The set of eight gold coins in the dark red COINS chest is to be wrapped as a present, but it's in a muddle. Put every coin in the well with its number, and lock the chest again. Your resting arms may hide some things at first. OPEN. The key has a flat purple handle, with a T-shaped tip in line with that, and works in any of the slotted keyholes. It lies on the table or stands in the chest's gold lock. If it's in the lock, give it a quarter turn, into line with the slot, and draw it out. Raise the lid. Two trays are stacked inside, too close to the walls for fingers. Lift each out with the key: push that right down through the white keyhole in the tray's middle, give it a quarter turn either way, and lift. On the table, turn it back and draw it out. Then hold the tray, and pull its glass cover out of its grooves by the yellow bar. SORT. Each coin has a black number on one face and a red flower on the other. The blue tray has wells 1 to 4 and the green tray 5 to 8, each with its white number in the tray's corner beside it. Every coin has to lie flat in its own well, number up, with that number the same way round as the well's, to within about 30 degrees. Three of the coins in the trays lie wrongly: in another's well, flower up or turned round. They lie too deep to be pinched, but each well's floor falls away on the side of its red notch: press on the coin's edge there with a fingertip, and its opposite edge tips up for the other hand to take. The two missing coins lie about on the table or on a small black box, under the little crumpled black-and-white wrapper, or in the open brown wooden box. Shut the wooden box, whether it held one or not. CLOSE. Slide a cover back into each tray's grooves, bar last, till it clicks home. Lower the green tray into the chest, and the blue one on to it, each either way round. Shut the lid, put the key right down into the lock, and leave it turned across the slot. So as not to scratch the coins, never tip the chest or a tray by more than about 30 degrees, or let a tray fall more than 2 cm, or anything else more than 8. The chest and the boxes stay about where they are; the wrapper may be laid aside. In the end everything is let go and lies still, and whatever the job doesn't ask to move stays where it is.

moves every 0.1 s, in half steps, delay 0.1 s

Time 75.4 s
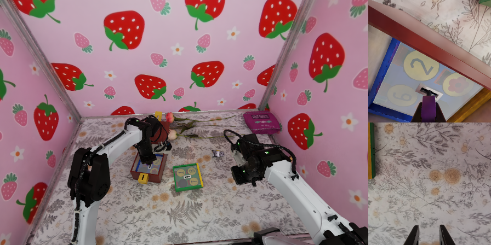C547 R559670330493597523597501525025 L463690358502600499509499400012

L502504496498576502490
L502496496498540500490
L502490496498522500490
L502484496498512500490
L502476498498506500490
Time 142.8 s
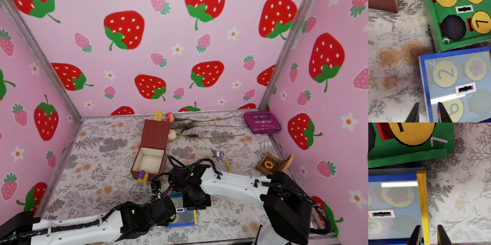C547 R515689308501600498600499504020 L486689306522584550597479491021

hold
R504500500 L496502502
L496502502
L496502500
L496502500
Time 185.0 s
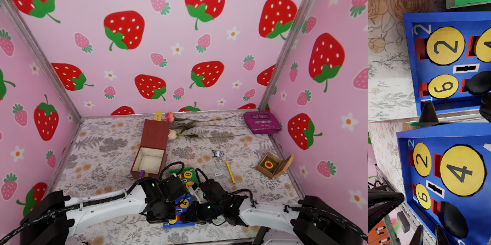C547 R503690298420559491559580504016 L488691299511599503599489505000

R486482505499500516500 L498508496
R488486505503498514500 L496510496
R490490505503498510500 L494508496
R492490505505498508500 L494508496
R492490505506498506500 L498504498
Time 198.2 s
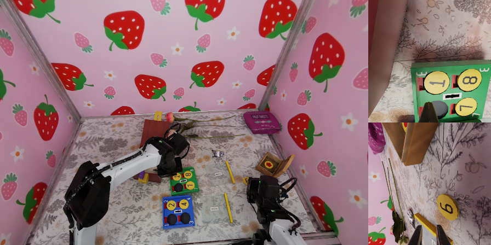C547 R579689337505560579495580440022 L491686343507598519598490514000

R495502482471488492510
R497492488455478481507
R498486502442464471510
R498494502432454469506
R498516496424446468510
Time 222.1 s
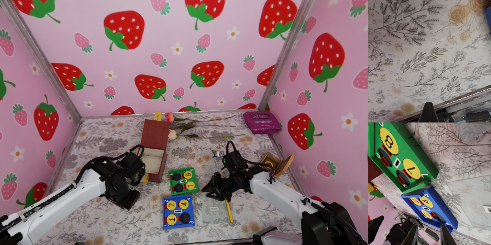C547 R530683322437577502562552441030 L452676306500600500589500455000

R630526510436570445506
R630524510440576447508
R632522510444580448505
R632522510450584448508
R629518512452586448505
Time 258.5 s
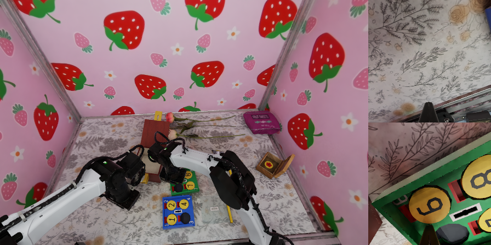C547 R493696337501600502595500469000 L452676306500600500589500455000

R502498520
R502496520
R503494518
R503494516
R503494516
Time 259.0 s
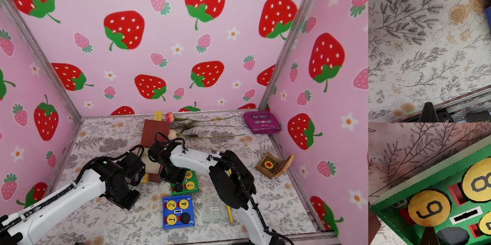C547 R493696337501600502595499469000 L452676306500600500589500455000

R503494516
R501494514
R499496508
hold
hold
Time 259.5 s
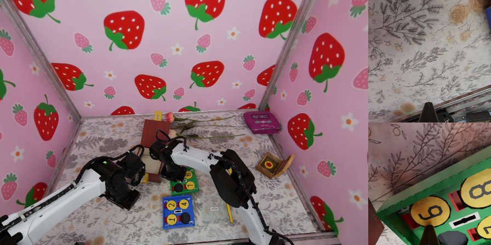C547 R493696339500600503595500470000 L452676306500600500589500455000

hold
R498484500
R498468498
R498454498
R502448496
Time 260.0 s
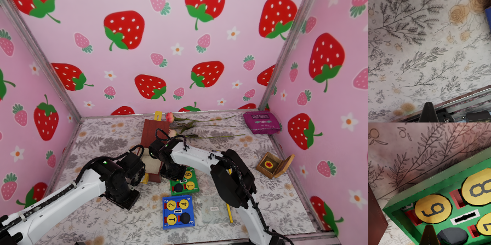C547 R492692340500600503595501470000 L452676306500600500589500455000

R545460517496464496514
R583474542496430496510
R618482563496402496516
R627480570496388498507
R617476567498376502514
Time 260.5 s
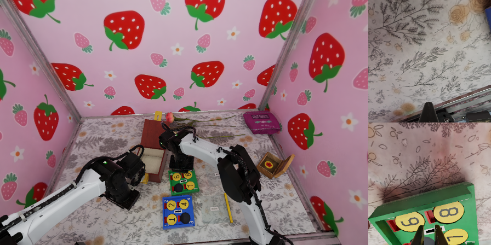C547 R510691352503600500600497509020 L452676306500600500589500455000

R605476564498368504510
R606480560498364504515
R606482562498362504510
R605480564498362504515
R603482568498362504510
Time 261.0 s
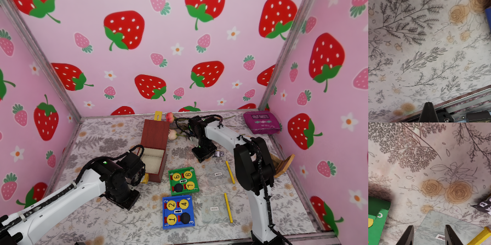C547 R533689365502600500573498569041 L452676306500600500589500455000

R595500565496362504515
R592522557492362501510
R556526526490398501505
R522514504492432503500
R497500488494462504500
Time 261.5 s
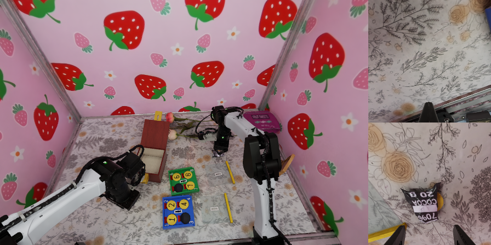C547 R552691378503600500516499599056 L452676306500600500589500455000

R483496487496478504500
R483496487496488504500
R483496487496492504500
R485496489496496504500
R491496491
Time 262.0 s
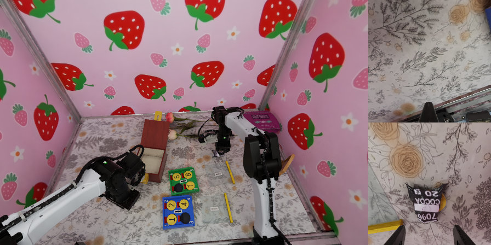C547 R551691377502600499506501600056 L452676306500600500589500455000

R496496496
hold
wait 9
R504510502
R506520502
R506530502502502500495
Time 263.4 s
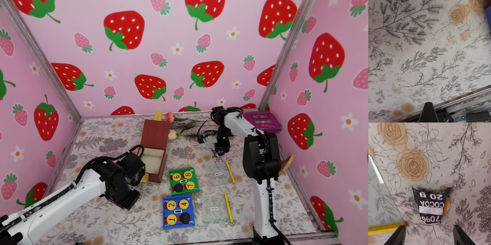C547 R550691377501600498506502600055 L452676306500600500589500455000

R508536501500502500495
R510536501
R508528503
R508530501
R508534497
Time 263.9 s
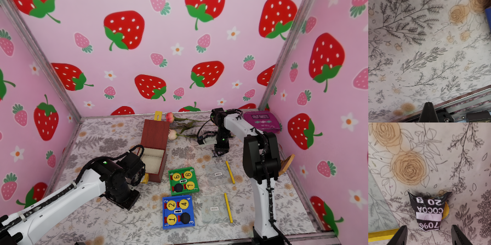C547 R550694377500600499506500600052 L452676306500600500589500455000

R508538497
R510538497
R508534499
R508530499
R508528497
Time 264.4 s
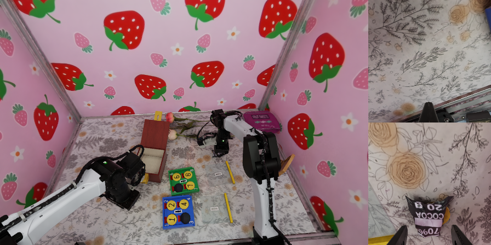C547 R550696377500600500506500600052 L452676306500600500589500455000

R510528495
R510528495
R511528493
R508524495
R506518496
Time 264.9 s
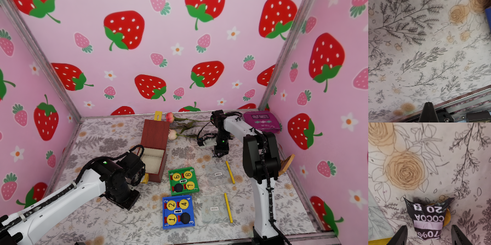C547 R551698377500600499507501600052 L452676306500600500589500455000

R502508498
R500502500
hold
R500498500500498500460
R500498500500498500460
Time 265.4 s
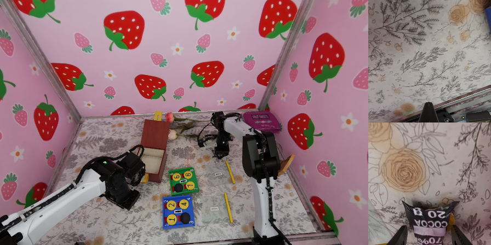C547 R551699377500600499507501600024 L452676306500600500589500455000

R500500500500498500466
R502500498500498500487
hold
hold
hold
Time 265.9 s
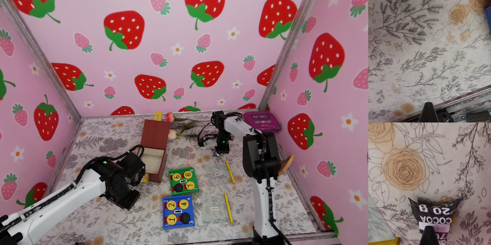C547 R551698377500600499506501600000 L452676306500600500589500455000

hold
hold
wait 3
R500492498498500498530
R500482500498500498530
R504482500498500498528
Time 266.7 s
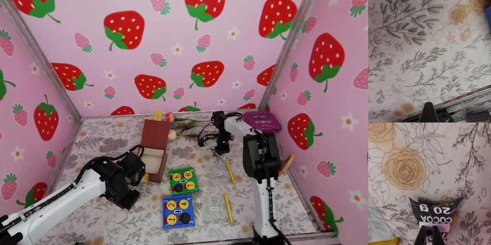C547 R551698377500600499506501600031 L452676306500600500589500455000

R510480503498500498508
R515480509500500500511
R517480513502500500507
R517480513502500500511
R513480513502500500507
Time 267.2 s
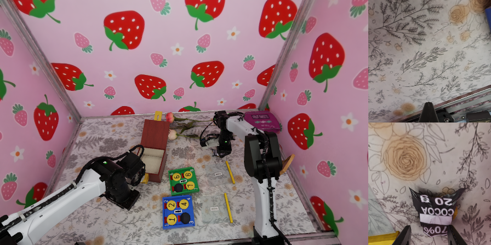C547 R555698377500600498507502600048 L452676306500600500589500455000

R507488511
R501494510
R497500508
R495504508
R495510508
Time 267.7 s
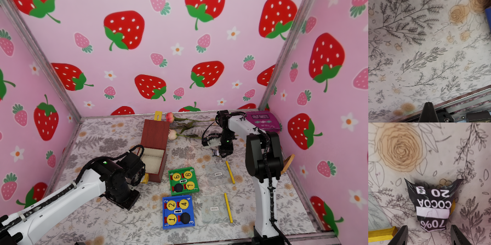C547 R556698378500600498507502600050 L452676306500600500589500455000

R496514506
R496510504
R496504504
R496498506
R496496506
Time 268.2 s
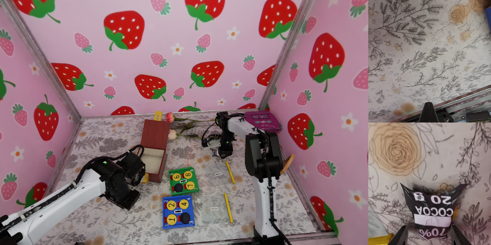C547 R556700377500600498507502600050 L452676306500600500589500455000

R496496506
R496496504
R496496504
R498494506
R498494506
R498494504
R498494500
R500496498
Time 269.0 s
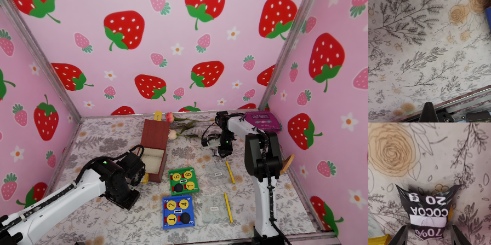C547 R556700378500600499507501600050 L452676306500600500589500455000

hold
R502498500500500500495
R500498500500500500495
R500500500500500500492
R500500500500500500492
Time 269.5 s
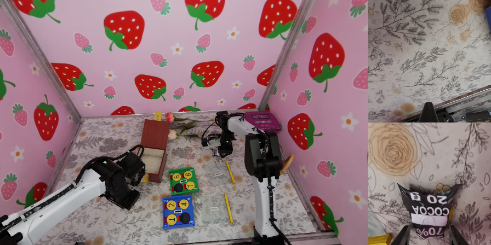C547 R556700378500600498507502600042 L452676306500600500589500455000

R500500500500500500492
R500500500500500500492
R500500500500500500492
R500500500500500500492
R500500500500500500492
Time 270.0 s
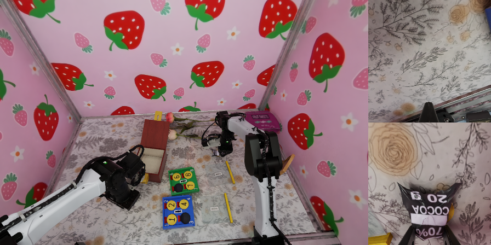C547 R556700378500600498507502600032 L452676306500600500589500455000

R500500500500500500492
R500500500500500500495
R500500500500500500495
R500500500500500500506
hold
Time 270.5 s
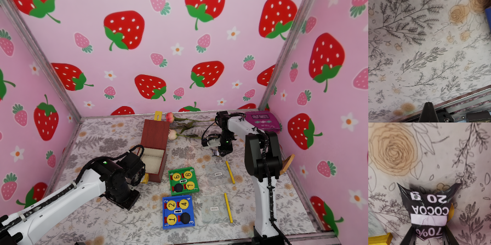C547 R556700378500600498507502600031 L452676306500600500589500455000

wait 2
R500488500
R500476500
R516460505
R534450507
R560462509
R581476510
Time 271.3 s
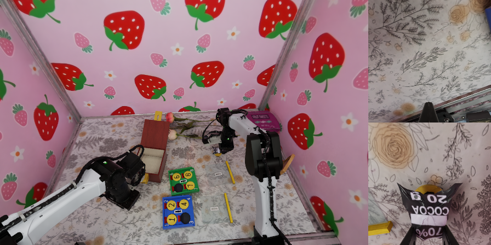C547 R558694380500600499507501600031 L452676306500600500589500455000

R588488509
R575494510
R558500508498494500500
R538516503498492500500
R526526500498494500500
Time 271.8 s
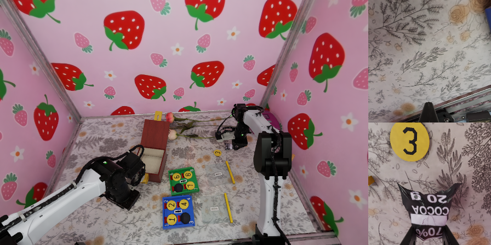C547 R573692383500600499508501600031 L452676306500600500589500455000

R518530499
R516534499
R514536499
R514532499
R510530501
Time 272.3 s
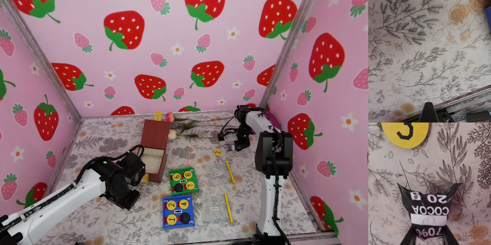C547 R576695383500600499507501600031 L452676306500600500589500455000

R506530498
R504532496
R504528496
R504522498
R504518498
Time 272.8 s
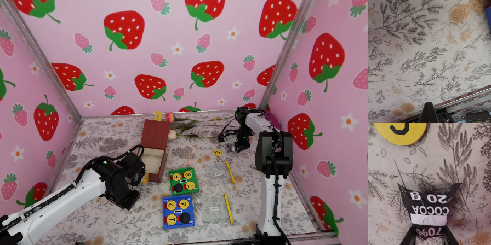C547 R576698383500600499507501600031 L452676306500600500589500455000

R504514496
R504514496
R504514496
R504512496
R502508498
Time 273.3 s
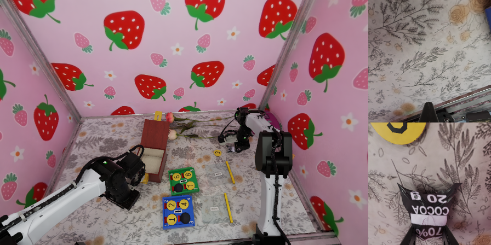C547 R577699383500600499507501600031 L452676306500600500589500455000

R500504498
hold
hold
hold
hold
R500500500498500500524
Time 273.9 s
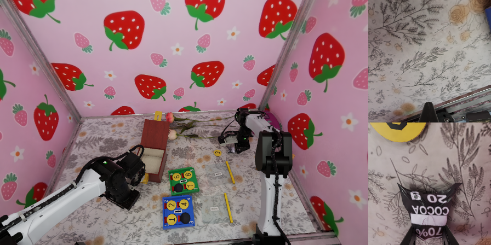C547 R577700383500600499506501600035 L452676306500600500589500455000

R500500500498500500524
R500500500500500500515
hold
R500494500
R500494500
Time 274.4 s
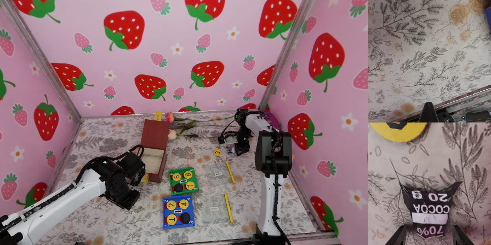C547 R577700383500600498506502600054 L452676306500600500589500455000

R500494500
R500494500
R500476500
R500460500
R500444502
R500432504
R488430501502510498500
R476432494500520498500
R457442491500550498500
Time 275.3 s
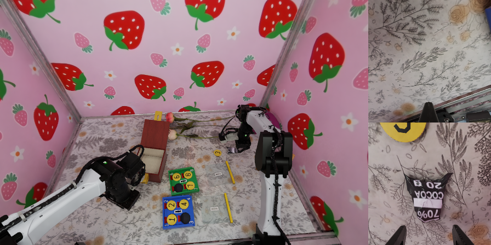C547 R577692383500600497512503599054 L452676306500600500589500455000

R439456487502574498500
R423466486502594500500
R421470490504604500500
R427474488504610500500
R429478489504614500500
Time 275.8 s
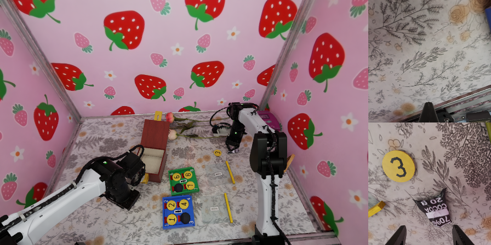C547 R564690382500600497554503584054 L452676306500600500589500455000

R427482488504616500500
R425482490504616500500
R436498491504616500500
R450514494506616500500
R470514498506586500500
